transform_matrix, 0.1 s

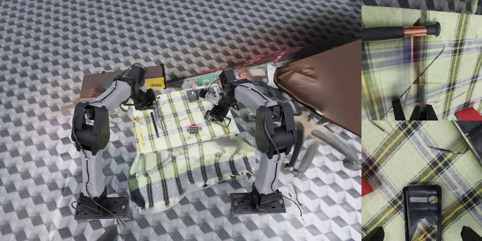R 397 -177 59, 12 28 -95, 88 -48 -3, 86. L 442 111 58, 11 -40 -91, 24 -87 42, 8. Camera -103 -17 950, 46 0 -89, -3 -100 -2
right matrix: 0.463 0.878 0.119 0.397 0.834 -0.477 0.277 -0.177 0.300 -0.029 -0.954 0.059; gripper: 0.086
left matrix: 0.964 0.241 0.114 0.442 0.267 -0.875 -0.405 0.111 0.002 0.420 -0.907 0.058; gripper: 0.008

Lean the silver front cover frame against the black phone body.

right matrix: 0.440 0.890 0.117 0.396 0.860 -0.456 0.228 -0.180 0.257 0.000 -0.966 0.049
left matrix: 0.964 0.242 0.113 0.441 0.267 -0.875 -0.405 0.111 0.001 0.420 -0.907 0.058; gripper: 0.000
